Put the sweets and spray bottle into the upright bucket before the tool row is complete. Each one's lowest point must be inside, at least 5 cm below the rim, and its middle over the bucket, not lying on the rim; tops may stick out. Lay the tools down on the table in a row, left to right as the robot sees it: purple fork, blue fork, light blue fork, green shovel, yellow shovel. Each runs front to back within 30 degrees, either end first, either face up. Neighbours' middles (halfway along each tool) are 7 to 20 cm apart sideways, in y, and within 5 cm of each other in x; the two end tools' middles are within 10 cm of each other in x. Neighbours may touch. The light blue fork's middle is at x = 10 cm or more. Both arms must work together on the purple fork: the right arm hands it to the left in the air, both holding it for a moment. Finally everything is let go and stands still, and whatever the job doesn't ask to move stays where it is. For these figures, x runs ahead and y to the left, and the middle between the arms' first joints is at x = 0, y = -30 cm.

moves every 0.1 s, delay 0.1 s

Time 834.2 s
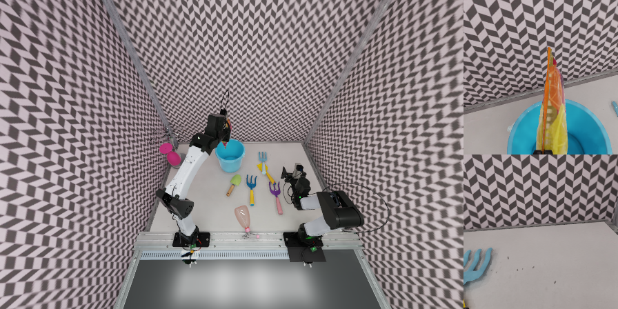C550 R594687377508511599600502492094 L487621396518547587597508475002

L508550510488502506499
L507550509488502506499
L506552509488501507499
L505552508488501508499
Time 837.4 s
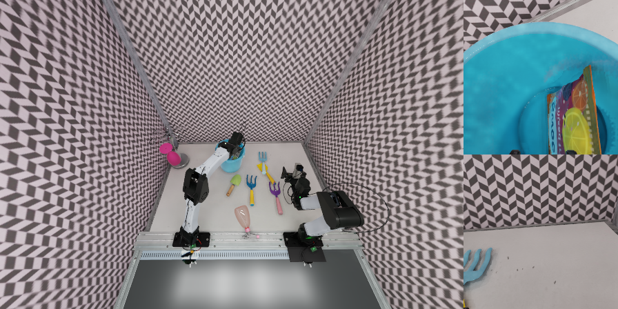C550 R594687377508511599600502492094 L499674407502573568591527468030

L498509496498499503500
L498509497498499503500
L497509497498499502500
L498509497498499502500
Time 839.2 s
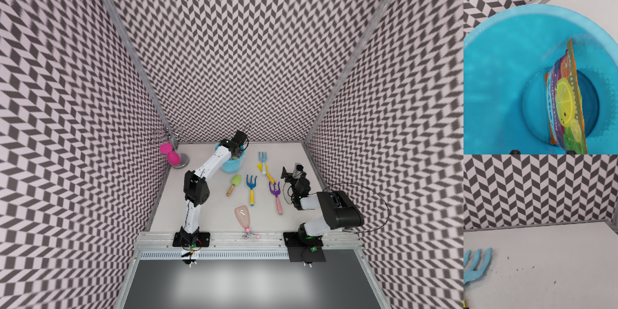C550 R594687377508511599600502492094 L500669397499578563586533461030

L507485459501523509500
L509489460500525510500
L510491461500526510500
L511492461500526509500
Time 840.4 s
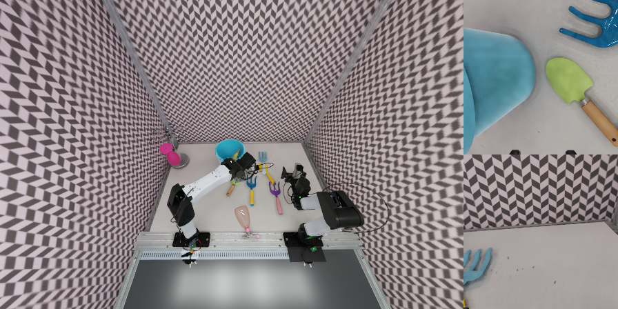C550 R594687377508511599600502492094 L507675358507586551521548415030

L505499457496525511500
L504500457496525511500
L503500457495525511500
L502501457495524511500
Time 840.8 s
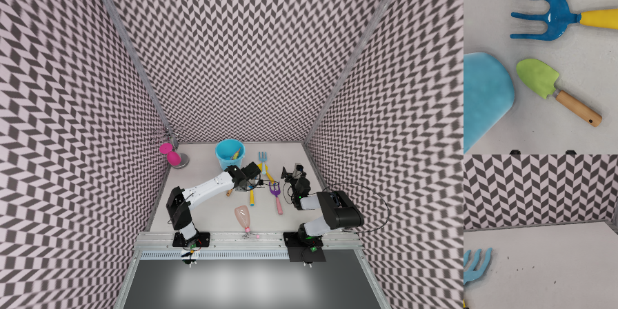C550 R594687377508511599600502492094 L511678345507589545491545411030

L502502458495524511500
L501504457495524511508
L500504457495524511508
L499505458495524511508
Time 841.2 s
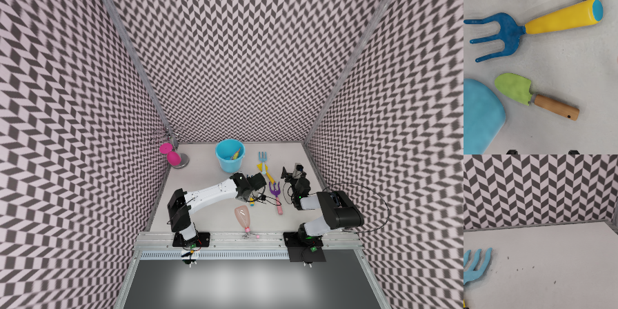C550 R594687377508511599600502492094 L513682332505592540464539415035

L499505458494524511505
L499506458494524512507
L499507458493524513505
L499511458493523514507
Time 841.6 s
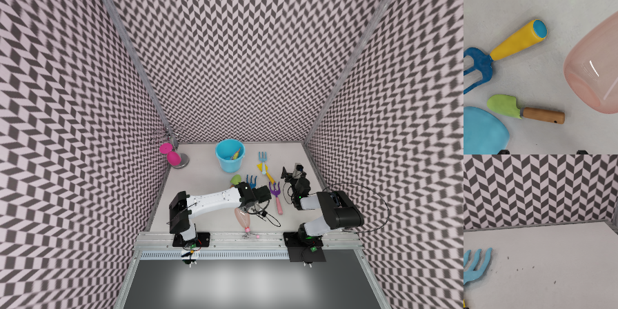C550 R594687377508511599600502492094 L515684320503593536440531426045

L498515458493523515505
L498516458492523516507
L498515459492522515505
L496510470493516512500
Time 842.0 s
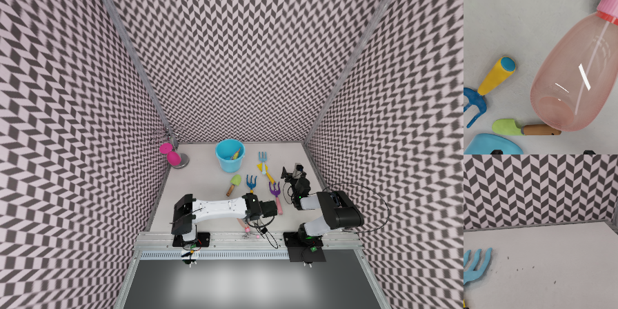C550 R594687377508511599600502492094 L517689307499594533421519443053

L496507474494514510505
L496504478494512509505
L498503477494512508500
L498502479494511508500
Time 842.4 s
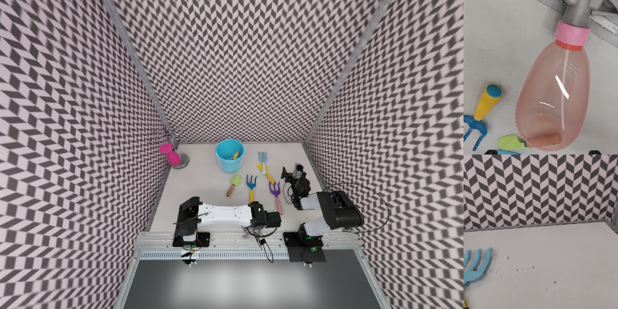C550 R594687377508511599600502492094 L517693300494595532411510455059

L499499484495507505500
L499497487495506504500
L499497487495505504500
L499498487495506504500
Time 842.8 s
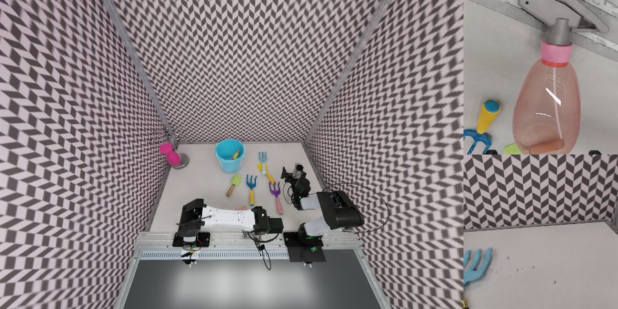C550 R594687377508511599600502492094 L518694296492595531408505461059

L499498486495506504500
L499498486495506504500
L499498487495505504500
L498497490495504503500
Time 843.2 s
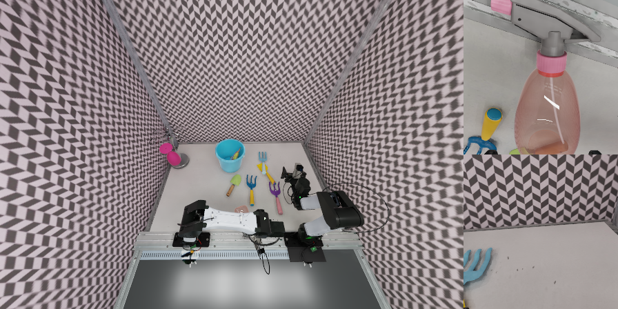C550 R594687377508511599600502492094 L519695294491595531406502467059

L497496493496502503500
L496495494496501502500
L497495494496501502500
L497495494496501502500
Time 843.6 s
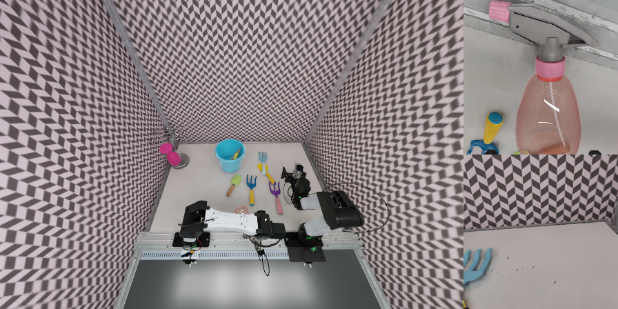C550 R594687377508511599600502492094 L519695293491595530405501468059

L497496495497501502500
L497498496
L497499498
hold
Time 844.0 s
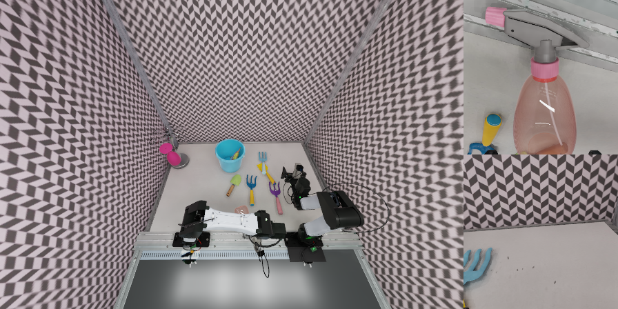C550 R594687377508511599600502492094 L518694292490595528405499469059

hold
hold
hold
L507514501500500496500
L513528501500499494500
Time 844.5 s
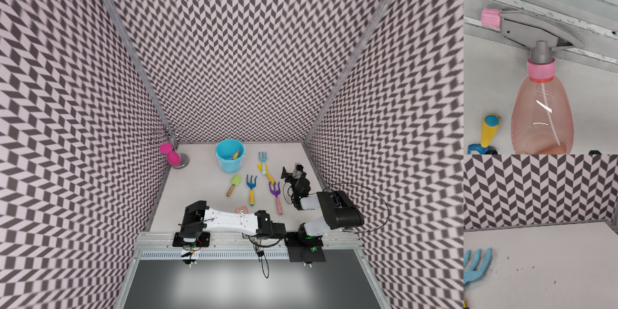C550 R594687377508511599600502492094 L518694291489596528405498469059

L512528501500499494500
L508535502500499496500
L506538503500499496500
L503540503
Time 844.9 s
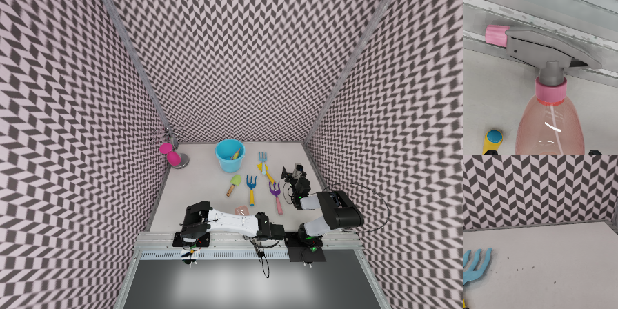C550 R594687377508511599600502492094 L520702291492596527405501469059

L502538503500499498500
L503531502500499498500
L502526503
L500522503500499499500
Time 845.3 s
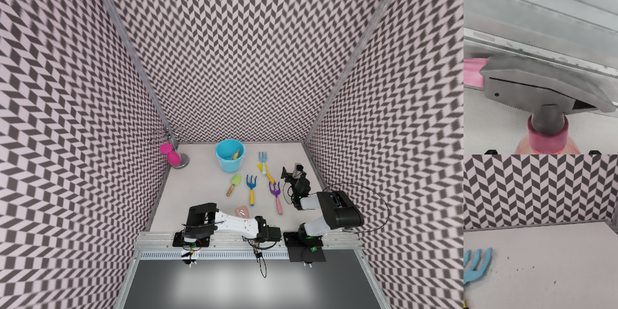C550 R594687377508511599600502492094 L519712291491596527405500470059

L499519503
L498517503
L498514503
L496514503500499501500
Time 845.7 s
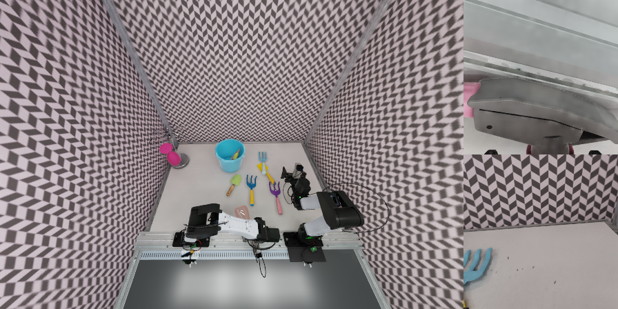C550 R594687377508511599600502492094 L519717291492596527405500470059

L496514503
L495515503
L495513503500499501460
L495510503500499501460
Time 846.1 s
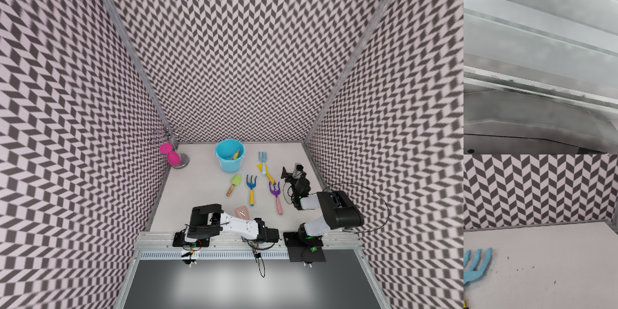C550 R594687377508511599600502492094 L518719291491596527405499470051

L497507503500499501460
L497507503500499501461
L497507503500499501461
L497507503500499501461
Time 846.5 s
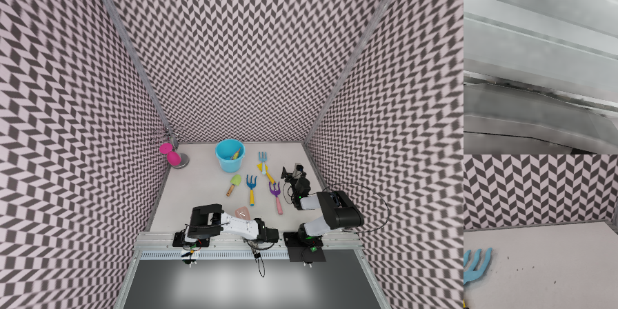C550 R594687377508511599600502492094 L518720291490596527405499470040

L497507503
L497507503
L497506502
L497506502
L493497502500499502490
L489487502500499504490
L490474504500498502490
L491461507500497501490
L498451514501493493490
L504444520501490485490
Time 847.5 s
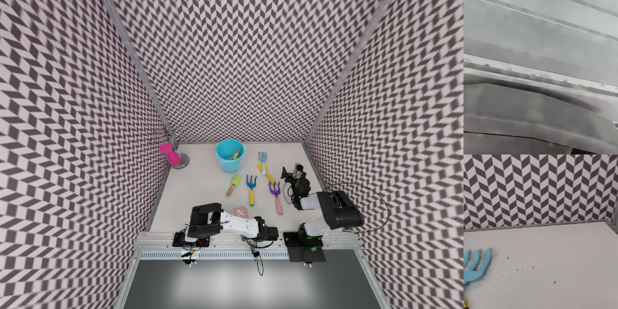C550 R594687377508511599600502492094 L516717293486595527405495468040

L502445529502486481490
L499448534502483480490
L497451536502481479490
L497453536502480479490
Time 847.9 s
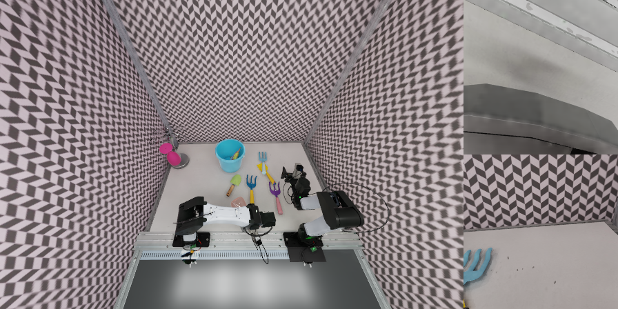C550 R594687377508511599600502492094 L516703302498596527411510455040

L497454535502480478490
L498455535502480477490
L499454535502480476490
L502452536502480475490
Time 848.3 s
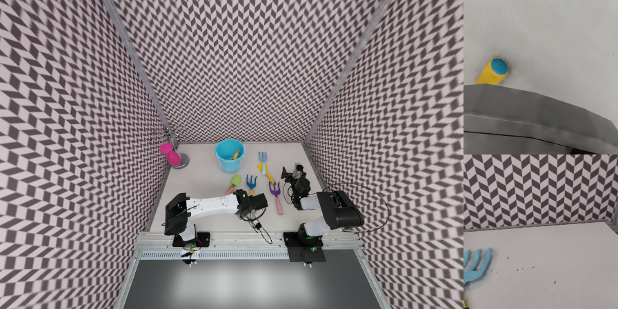C550 R594687377508511599600502492094 L513693315507596528425524438040

L504449536503480474490
L506446537504480473490
L507444539504480472490
L506443540505480472490
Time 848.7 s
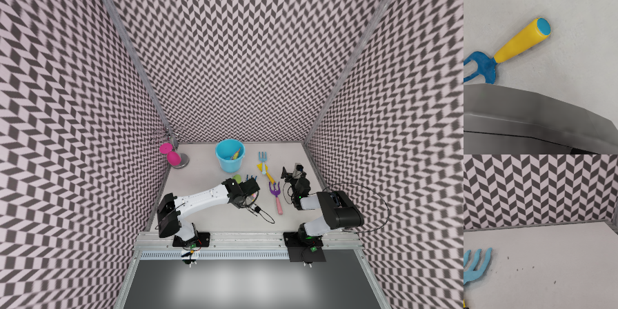C550 R594687377508511599600502492094 L510684327517593532444536425040

L506444541505480472490
L505444541506480472490
L504443542506480471490
L504441543507480471490
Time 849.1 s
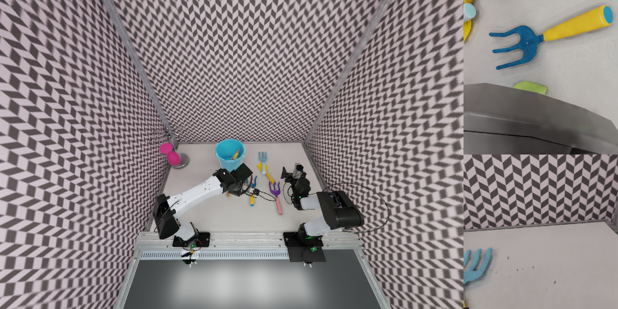C550 R594687377508511599600502492094 L509675340526589538469545416040

L504439543508480471490
L504438543508480471490
L504440544508480471490
L503442546508480472490
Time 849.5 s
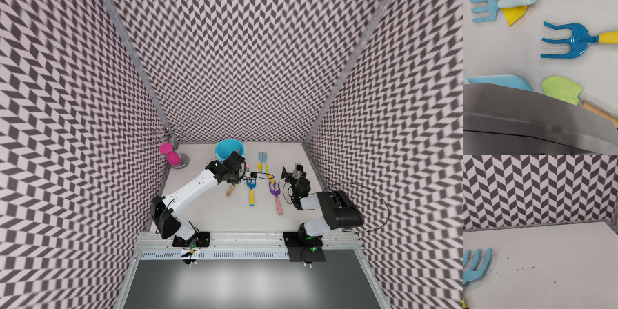C550 R594687377508511599600502492094 L507664353534582547496551414040

L504446547507480472490
L504448548507480473490
L503449546507480473490
L502448546508480474490
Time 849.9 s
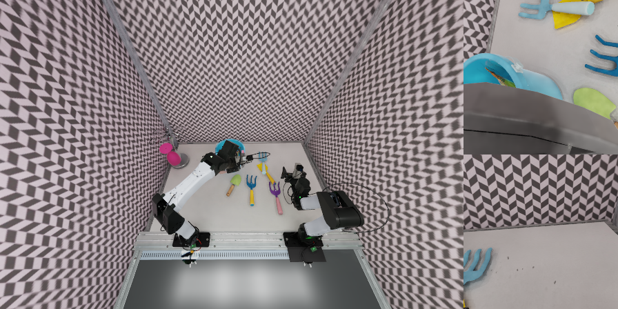C550 R594687377508511599600502492094 L505655367537574556524551417040

L503453535508485478490
L502453535508485478490
L500452537508484477490
L501455532509486480490
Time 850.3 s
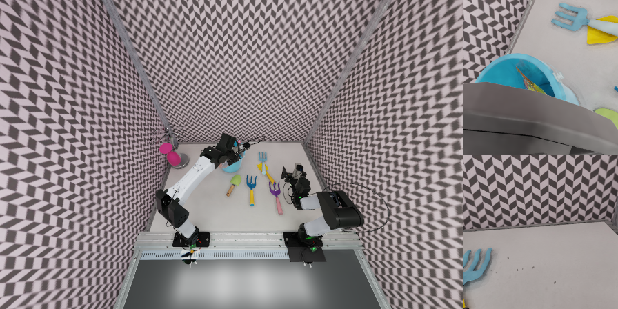C550 R594687377508511599600502492094 L503649378537568563544547423040

L500453535509485479490
L499452536509484478490
L500453533510485480490
L496454537510483479490
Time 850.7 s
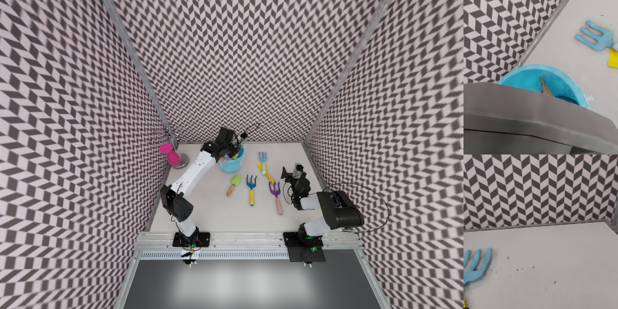C550 R594687377508511599600502492094 L502645388537563569560541431040

L495455540510482479490
L496456536511484481490
L493461539511482480490
L492464540511482480490
